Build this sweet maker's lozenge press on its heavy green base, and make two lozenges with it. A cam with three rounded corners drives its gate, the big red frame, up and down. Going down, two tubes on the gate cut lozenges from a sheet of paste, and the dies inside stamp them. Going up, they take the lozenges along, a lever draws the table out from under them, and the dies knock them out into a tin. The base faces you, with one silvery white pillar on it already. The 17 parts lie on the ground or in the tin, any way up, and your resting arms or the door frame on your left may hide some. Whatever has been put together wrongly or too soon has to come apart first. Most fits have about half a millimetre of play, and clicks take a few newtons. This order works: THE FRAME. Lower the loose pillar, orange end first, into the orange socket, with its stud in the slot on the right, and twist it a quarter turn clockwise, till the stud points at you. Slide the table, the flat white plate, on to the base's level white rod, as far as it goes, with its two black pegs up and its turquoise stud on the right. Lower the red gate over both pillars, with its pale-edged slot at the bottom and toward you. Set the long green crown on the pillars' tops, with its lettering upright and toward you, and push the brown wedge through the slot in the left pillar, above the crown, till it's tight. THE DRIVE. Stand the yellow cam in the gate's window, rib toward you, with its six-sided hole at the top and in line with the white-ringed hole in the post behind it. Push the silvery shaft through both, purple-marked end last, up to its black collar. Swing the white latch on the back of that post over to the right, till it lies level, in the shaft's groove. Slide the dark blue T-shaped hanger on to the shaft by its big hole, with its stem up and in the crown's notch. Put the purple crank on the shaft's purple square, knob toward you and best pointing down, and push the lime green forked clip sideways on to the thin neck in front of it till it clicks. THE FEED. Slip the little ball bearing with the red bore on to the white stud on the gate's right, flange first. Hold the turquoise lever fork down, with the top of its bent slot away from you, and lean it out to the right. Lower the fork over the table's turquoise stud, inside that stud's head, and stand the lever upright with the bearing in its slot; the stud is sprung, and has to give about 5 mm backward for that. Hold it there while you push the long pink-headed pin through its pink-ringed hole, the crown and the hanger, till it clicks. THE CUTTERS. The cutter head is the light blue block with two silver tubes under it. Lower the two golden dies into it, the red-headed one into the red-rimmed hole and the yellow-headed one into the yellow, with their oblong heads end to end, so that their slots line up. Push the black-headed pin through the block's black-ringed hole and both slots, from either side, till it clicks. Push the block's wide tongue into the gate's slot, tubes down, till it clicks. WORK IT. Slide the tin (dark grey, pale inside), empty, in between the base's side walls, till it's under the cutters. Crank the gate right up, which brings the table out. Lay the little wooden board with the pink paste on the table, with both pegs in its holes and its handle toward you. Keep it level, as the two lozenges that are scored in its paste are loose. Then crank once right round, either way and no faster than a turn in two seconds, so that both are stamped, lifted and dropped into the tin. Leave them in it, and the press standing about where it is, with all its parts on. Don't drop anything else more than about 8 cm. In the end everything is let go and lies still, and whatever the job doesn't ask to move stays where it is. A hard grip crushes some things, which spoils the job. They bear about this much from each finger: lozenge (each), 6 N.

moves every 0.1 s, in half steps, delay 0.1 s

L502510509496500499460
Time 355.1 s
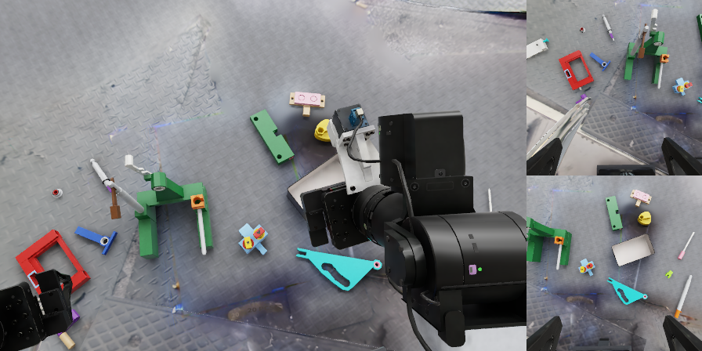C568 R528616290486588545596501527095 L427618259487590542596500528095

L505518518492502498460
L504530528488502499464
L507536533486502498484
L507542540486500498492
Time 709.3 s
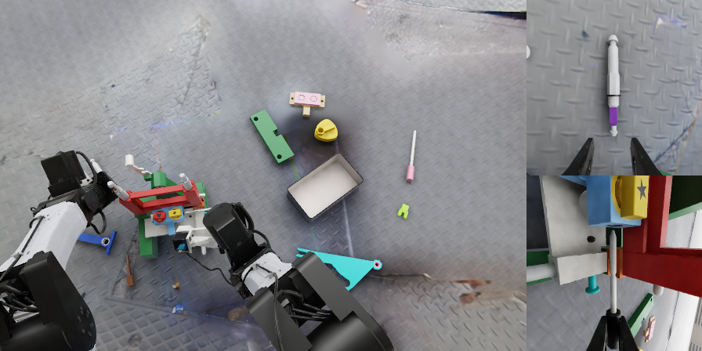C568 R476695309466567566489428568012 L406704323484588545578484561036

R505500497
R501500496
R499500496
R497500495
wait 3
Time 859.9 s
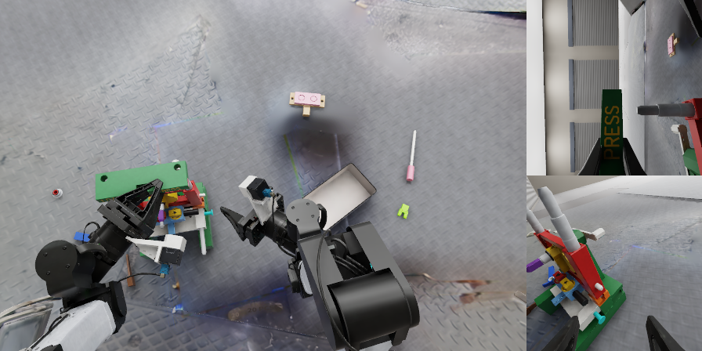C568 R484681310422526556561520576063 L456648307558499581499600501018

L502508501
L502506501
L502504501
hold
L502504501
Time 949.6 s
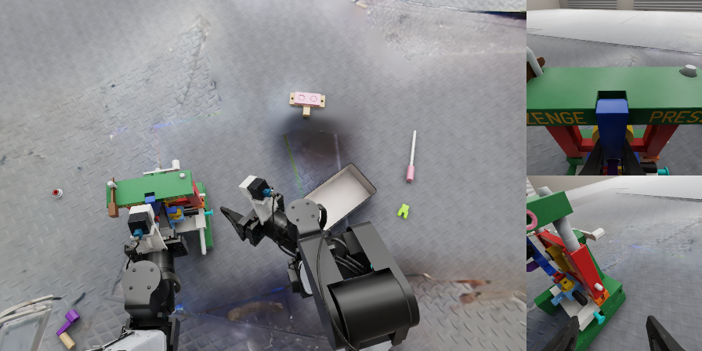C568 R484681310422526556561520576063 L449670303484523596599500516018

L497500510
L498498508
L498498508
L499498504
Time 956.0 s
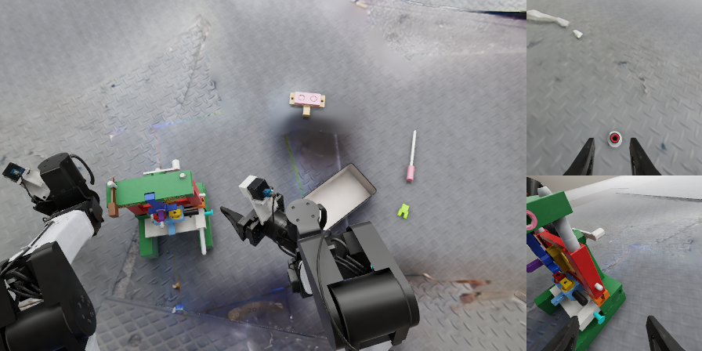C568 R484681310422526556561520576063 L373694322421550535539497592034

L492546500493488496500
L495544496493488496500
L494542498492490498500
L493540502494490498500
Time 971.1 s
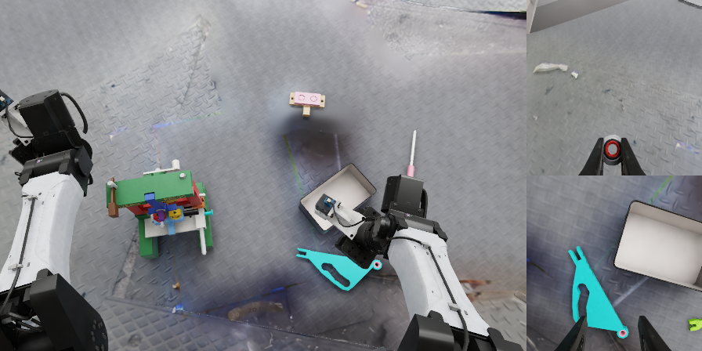C568 R545690290479596519560497580048 L386656334422548540553518583017

R569516453471492469500 L579424521487528511490
R574516452470490466500 L584430518484528512490
R565514456473492471500 L573436513487526511490
R541510464478492481500 L576440511487526511490
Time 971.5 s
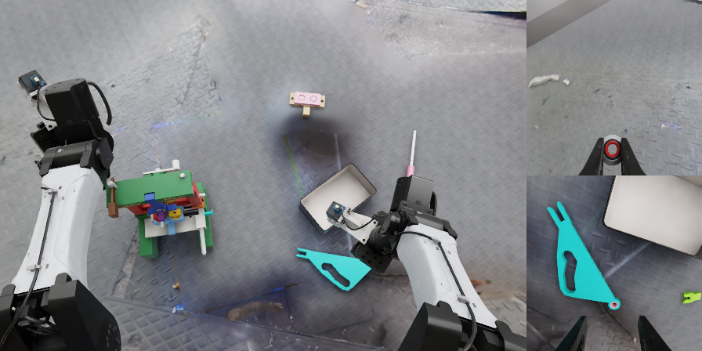C568 R556692286494599510558495581048 L399652339426550546564529571017

R521504471482494489500 L579442508484526512490
R507502477487496496500 L569442505487524511490
R502500478488498499500 L576442505487526511490
R500500479487498501500 L580442504486526513490
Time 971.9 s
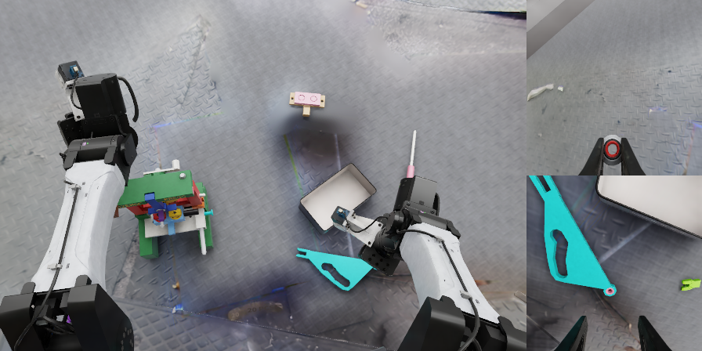C568 R560693285501600507556494583048 L411651341431552550572539558017

R499500481489498501500 L570442501488524511490
R499502483489498501500 L577444501488526511490
R498502487493498502500 L580448498486526513490
R498500491 L568448494488522511490
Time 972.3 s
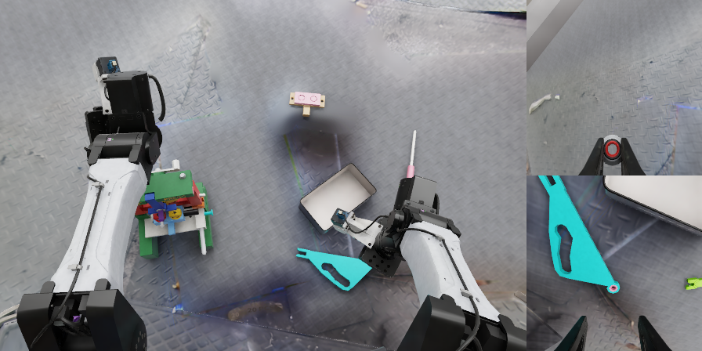C568 R560693283501600503555497583048 L424651343436554554576548543017

L574450494487524511490
L577452491486526513490
L563454489488522511490
L569460484486526513490
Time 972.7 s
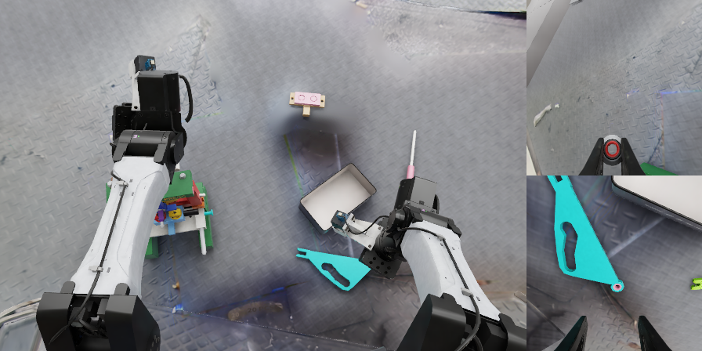C568 R560693282501600501555499584048 L436651344440557557578556526017

L574462482484528514490
L557460483488522511490
L562468478484524512490
L565476475481526515490
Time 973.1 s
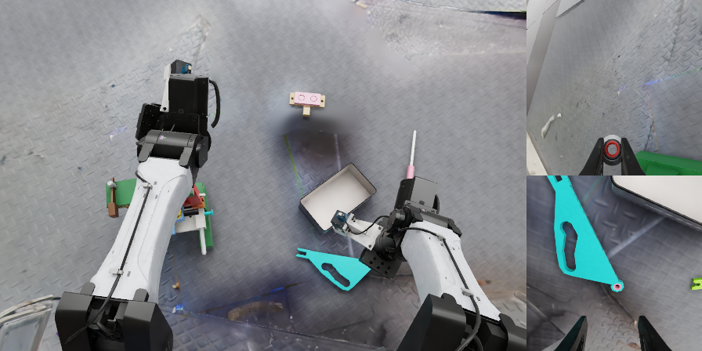C568 R560693282501600501555499584048 L448652343445559559577563509017

L548472478486518513490
L555478476484522514490
L558486473479524517490
L561496468474526520490
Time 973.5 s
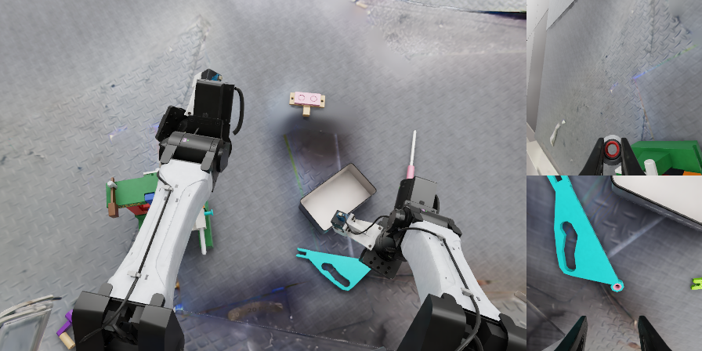C568 R560693282501600501555499584048 L457654340448562558573568492017

L568506465471528523490
L564516464470528525490
L556526464468528526490
L544536461465526529490
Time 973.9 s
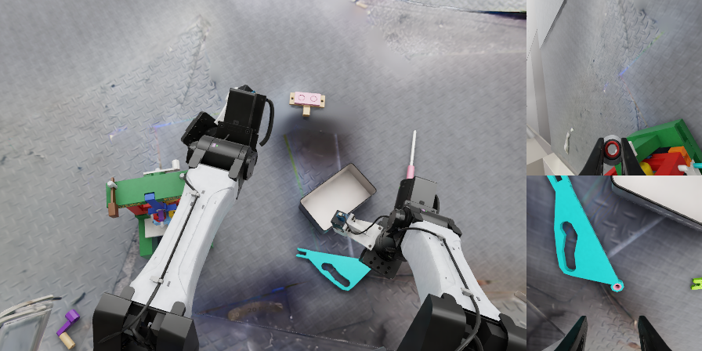C568 R560693282501600501555499584048 L469657336452566558563572471017

L539548459462526531490
L531556457460524532490
L528558454460524532490
L521560450460522532490
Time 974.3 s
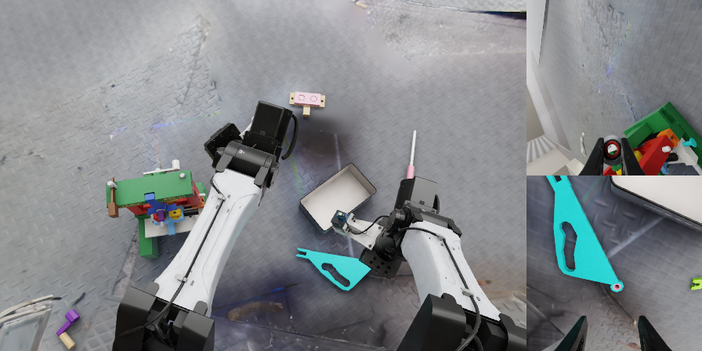C568 R560693282501600502555498584048 L478664331452569554548572450017

L515564448459522534490
L506570443457522534490
L499578437455520535490
L491582435452518536490
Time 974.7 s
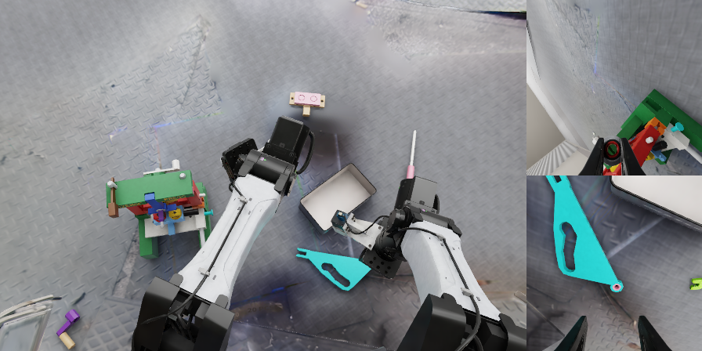C568 R560693282500600502555498584048 L482672326450572548532567433017

L487574438455516535490
L484558446463514529490
L473540457475508522490
L463526469483504516490
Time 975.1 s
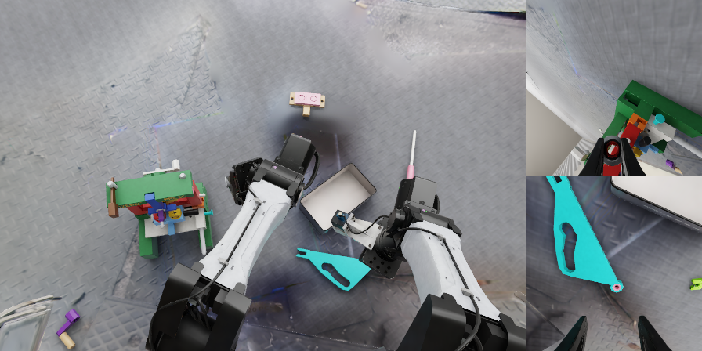C568 R560693282500600502555498584048 L483683319445574539518556419017

L459520478490500512490
L463510485495500509490
L462502489498498508490
L469492493500496506490
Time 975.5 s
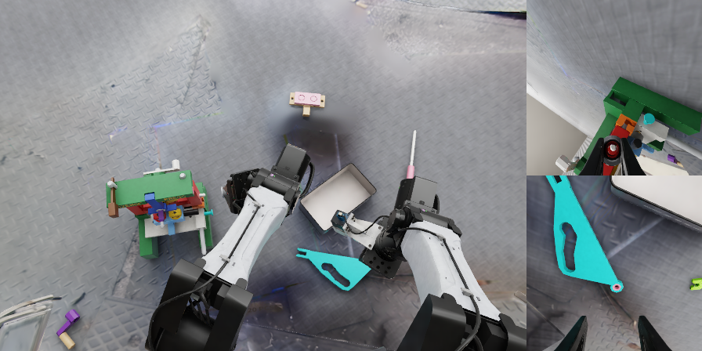C568 R560693282500600502555498584048 L480689316443574535513551415017

L473486494
L473486494
L467490491
L465488490
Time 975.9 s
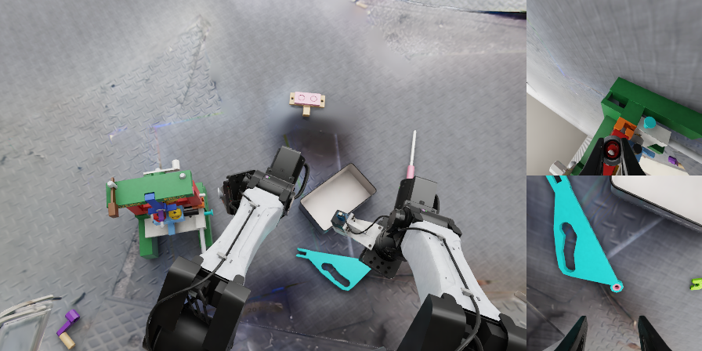C568 R560693282500600502555498584048 L478691316442574535513551415017

L471480494
L478472496
L484468498
L485468496
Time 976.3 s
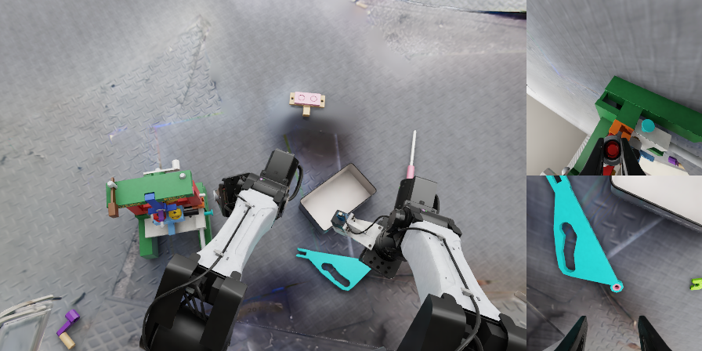C568 R560693282500600502555498584048 L476693315442574534513550414017

L485468496
L485468494
L487470496
L490480497
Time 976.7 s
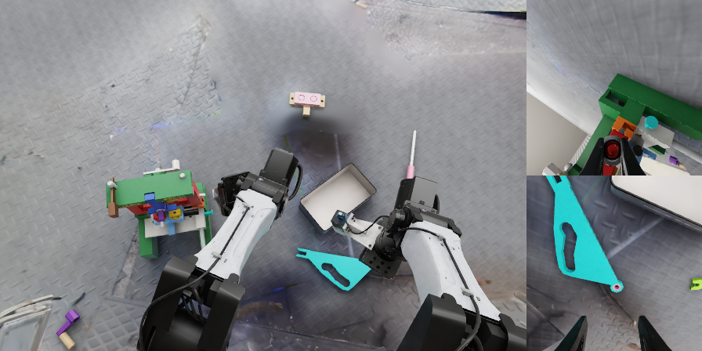C568 R560693282500600502555498584048 L475690316442573536513552416017

L491494493
L496504493
L498506493
L501504498
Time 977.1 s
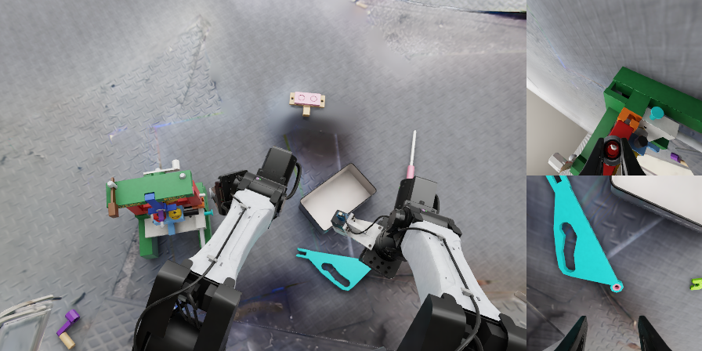C568 R560693282500600502555498584048 L474688315440572536513552416017

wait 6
L499504502
L498506501
L495508503499498498490
L493508502
L491510504
L493512502
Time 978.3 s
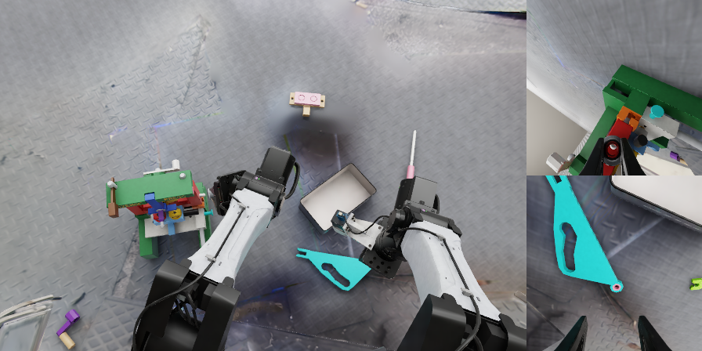C568 R560693282500600502555498584048 L473688315440572535514552416017

L498512501
L499512502
L500512500
L501512498
L501512498
L501512498
L501512498
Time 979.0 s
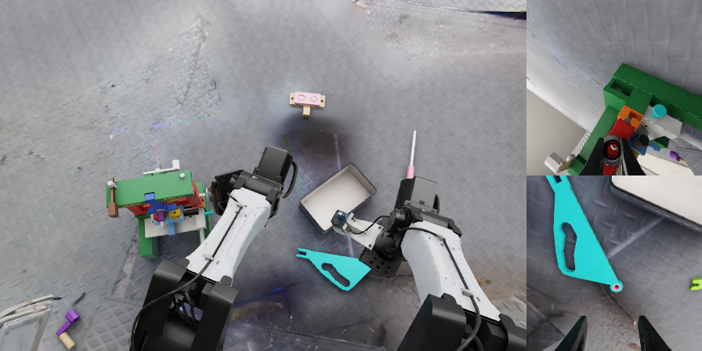C568 R560693282500600502555498584048 L472688315440572535514552416017

L501512498
L501510498
L501508498
L501506498
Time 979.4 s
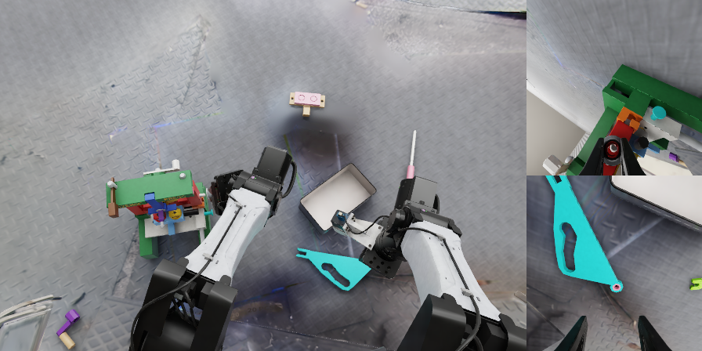C568 R560693282500600502555498584048 L472689315441573534515552416017

L501506498
L501506498
L499506498
L499504498
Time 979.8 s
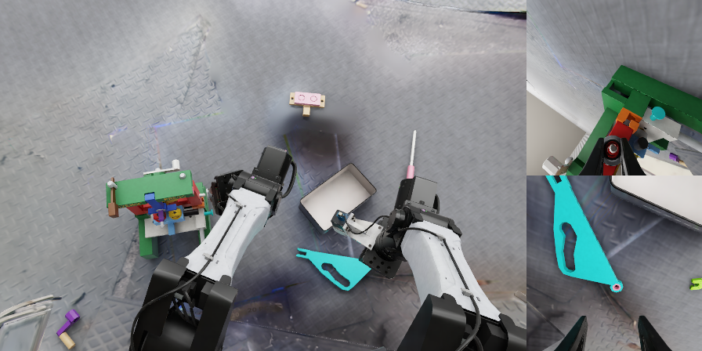C568 R560693282500600502555498584048 L472689315441573534515552416017

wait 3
L498500501
L496500501
L494500500
L492500500
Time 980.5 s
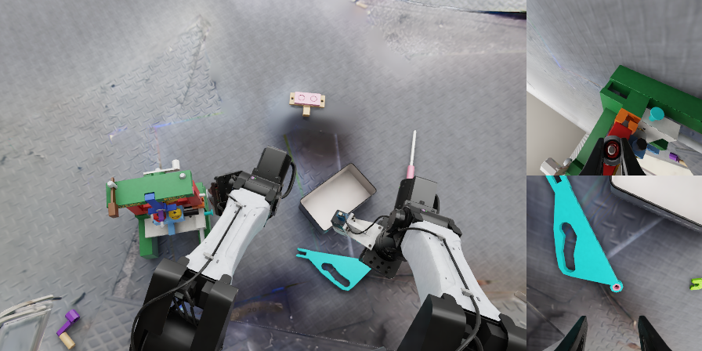C568 R560693282500600502555498584048 L472689315441573534514551415017

L490498499
L491496502
L489492501
L489490501
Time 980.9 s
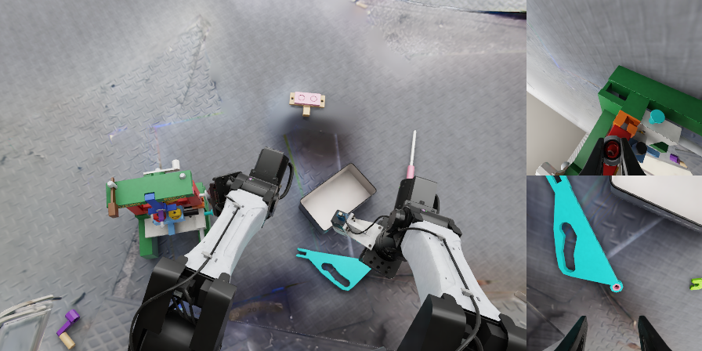C568 R560693282500600502555498584048 L471691315441573534514551415017

L485488500
L484486499
L482482499
L480480498
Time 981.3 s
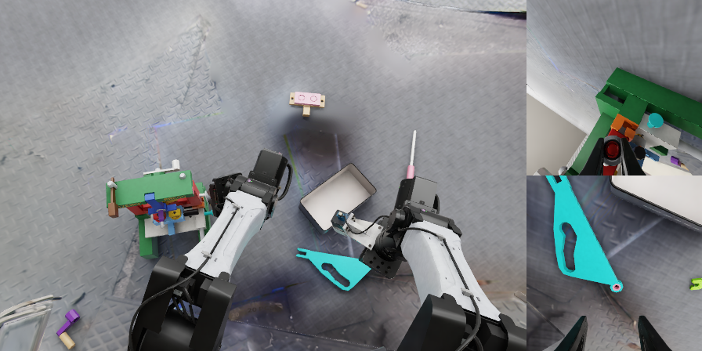C568 R560693282500600502555498584048 L471692315442574534514551415017

L477478500
L477474500504496501490
L477472500503494503490
L481470501505494504490
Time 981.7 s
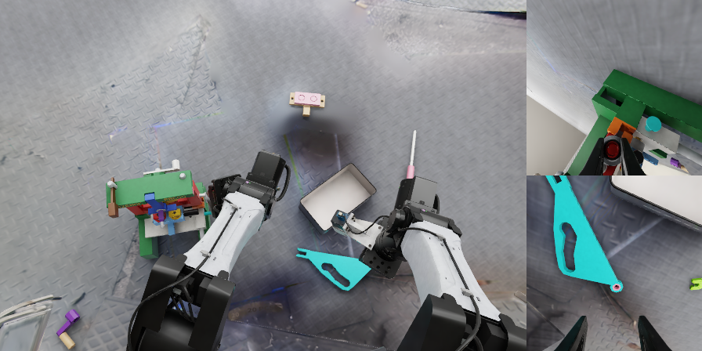C568 R560693282500600502555498584048 L470694315442574534514550414017

L487466502505496504490
L487466502505496504490
L487468502505496504490
L487468502505496504490
L487470502505496504490
L487472502505496504490
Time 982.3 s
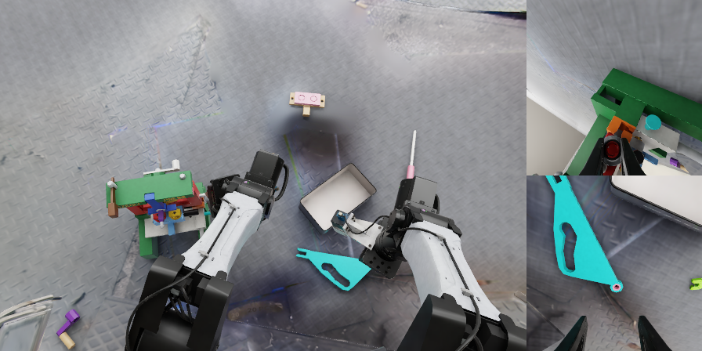C568 R560693282500600502555498584048 L470693314443575533514549414017

L486474504507496504490
L486474504505496505490
L487476502505496505490
L486476504505498505490
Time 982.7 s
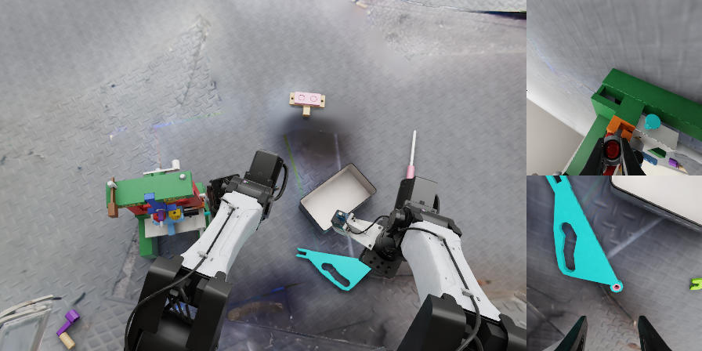C568 R560693282500600502555498584048 L470693314443575533515549414017

L487476502505498505490
L487476502504498507490
L487478502504498507490
L487478502504498507490
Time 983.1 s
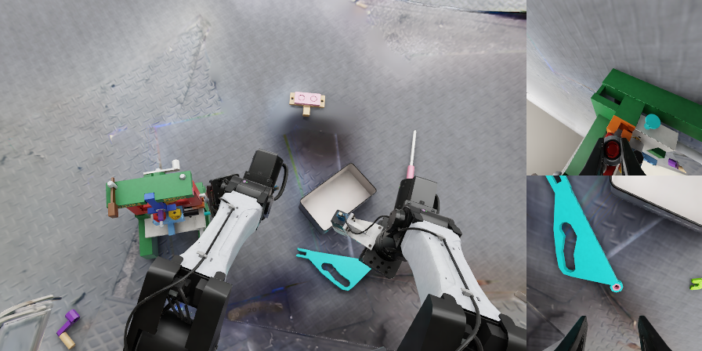C568 R560693282500600502555498584048 L470693314444576533516549414017

L489478503504498507490
L487478502504498507490
L489478503504498507490
L489478503504498507490
L487478502504498507490
L489478503504498507490
L489478503504498507490
L489478503504498507490
L494484500503498505490
L499492498501500502490
L504490499
L510490501
L515490500
L520488502
L520488502
L522484504500502506490
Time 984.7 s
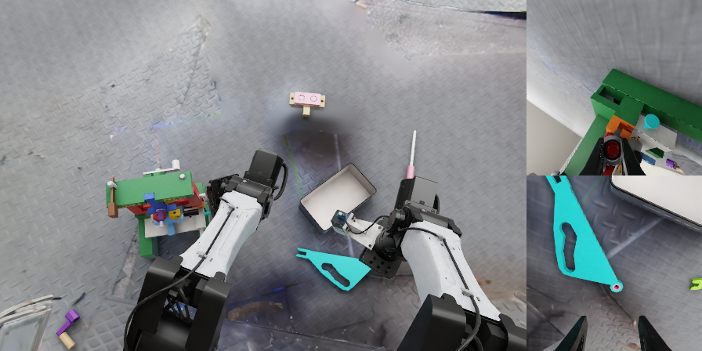C568 R560693282500600502555498584048 L470693314444576532518549415017

L522480510504502509490
L520478518510502509490
L520484526515502506490
L532508532516504496490
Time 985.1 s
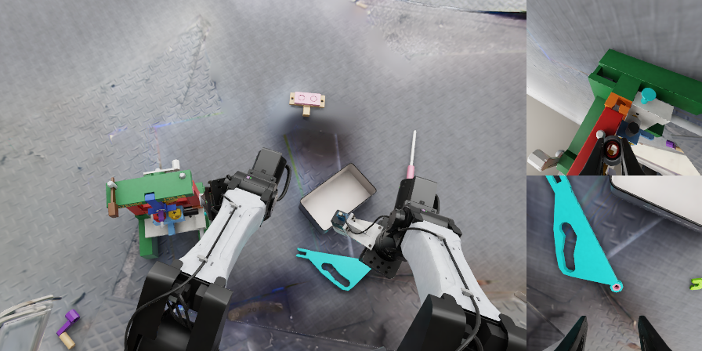C568 R560693282500600502555498584048 L468685312437572530514549414017

L534548514501506490490
L537578500489508488490
L538586496485508487490
L538586496485508487490
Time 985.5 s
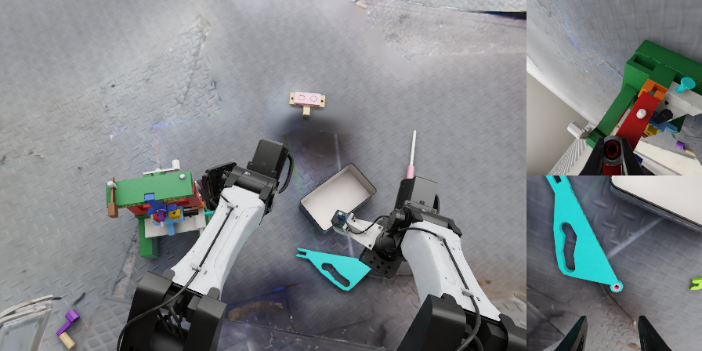C568 R560693282500600502555498584048 L468678316435566537514558420017

L539586494485508487490
L539586494485508487490
L537586494485508487490
L537584494485508487490
L533578493487506488490
L529560494489506487490
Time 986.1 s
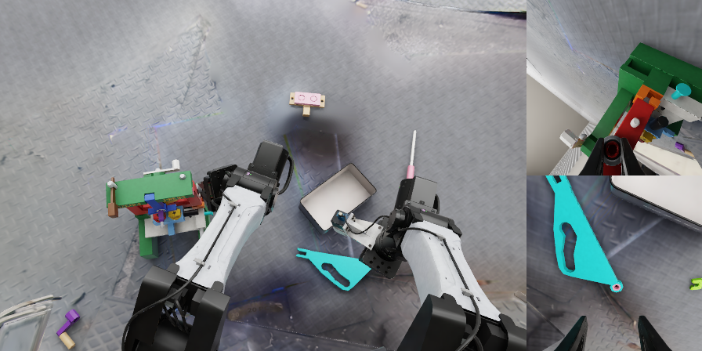C568 R560693282500600502555498584048 L468683316434567535513556418017

L526536495494506486490
L522524496495504488490
L517522490493504490490
L513520489490504491490
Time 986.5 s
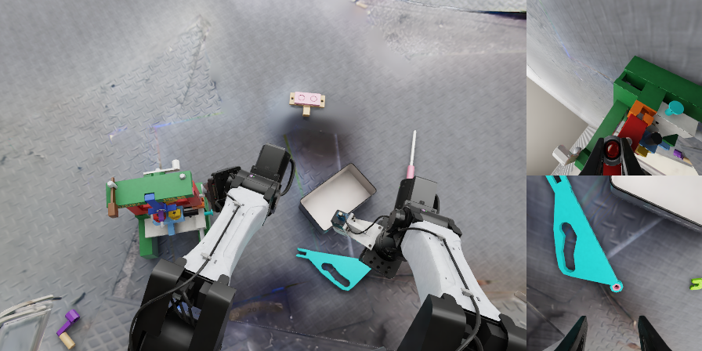C568 R560693282500600502555498584048 L470686317436568536514557419017

L510518486490502493490
L499508489494500500490
L490494499
L488488505503498505490
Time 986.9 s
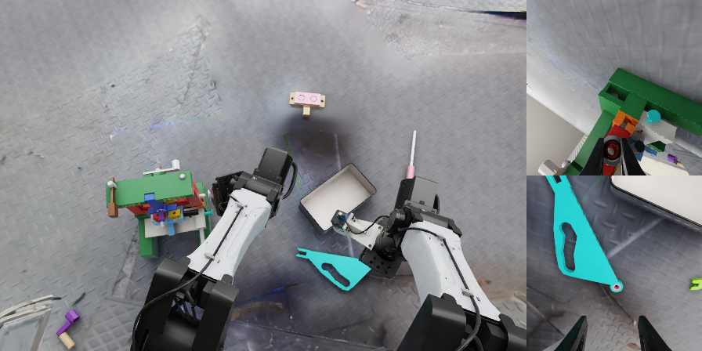C568 R560693282500600502555498584048 L473690315442574533516551415017

L488488505505498505490
L490488505505498505490
L492488506505500505490
L495490505
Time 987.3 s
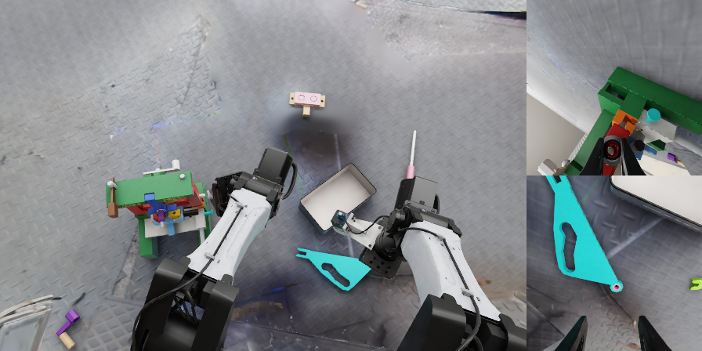C568 R560693282500600502555498584048 L473690315441573534515551415017

L496492505
L499494504
L501494502
L501496502
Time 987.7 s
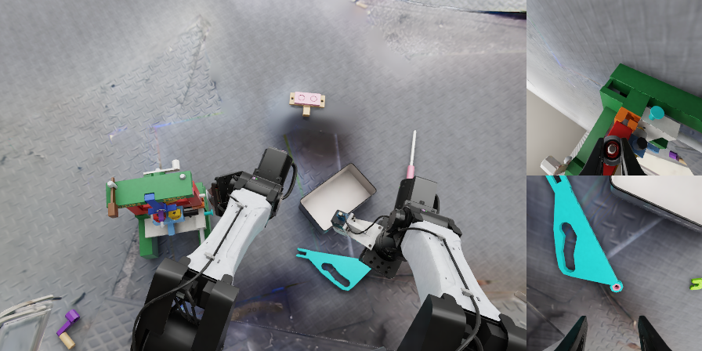C568 R560693282500600502555498584048 L472689315439572534514552416017

L501496502
L501496502
L501496502
L502496501
L502496501
L502496501
L500496500
L500496500
L500496500
L502496501
L501494502
L499496502
L495494503
L493496502501498498490
L491496502
L491496502
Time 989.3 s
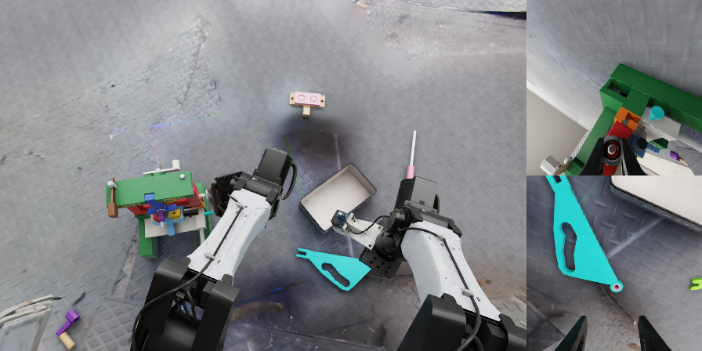C568 R560693282500600502555498584048 L471689315439572534514552416017

L493496502
L493496502
L495496503
L495496503
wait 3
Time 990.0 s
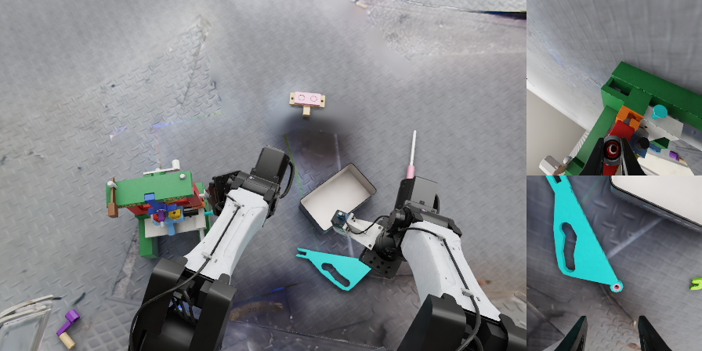C568 R560693282500600502555498584048 L471689315439572534515552416017

hold
L498498499
L496498501500498500490
L492500500
L488500499
L486500498499498502490
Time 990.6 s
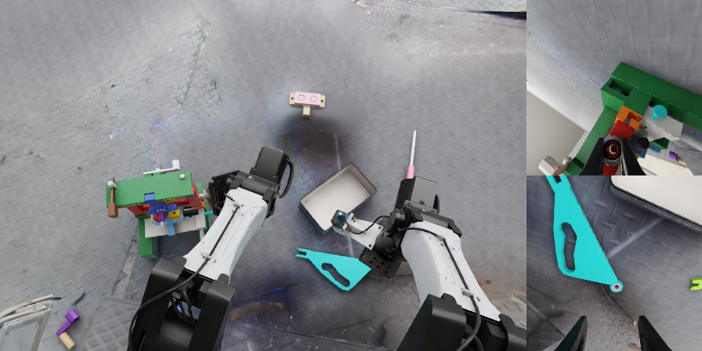C568 R560693282500600502555498584048 L471689315440573533515551416017

L484500498
L485498496
L485498496499498504490
L490498497
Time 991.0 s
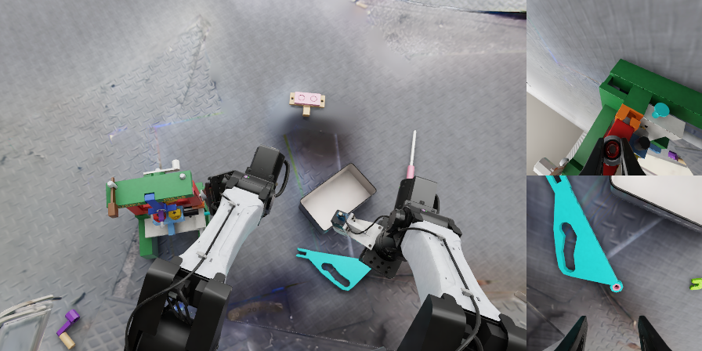C568 R560693282500600502555498584048 L469689315440573532517551415017

L494498498
L494498498
L494498498
L494498498
L494498498
L494498498
L496498499
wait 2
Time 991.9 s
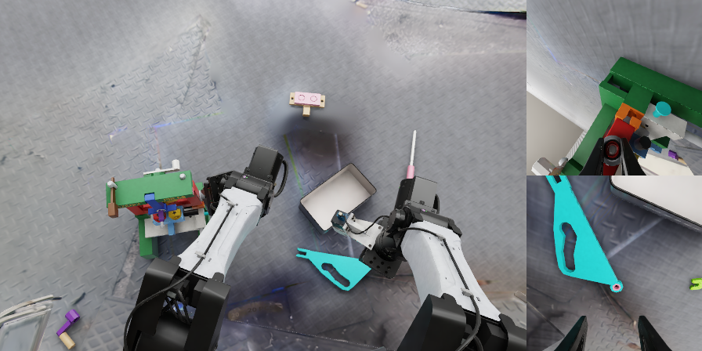C568 R560693282500600502555498584048 L468689315439573532517551416017

hold
L498498501499500502516
L499498502500500500516
L499498502500500500514
hold
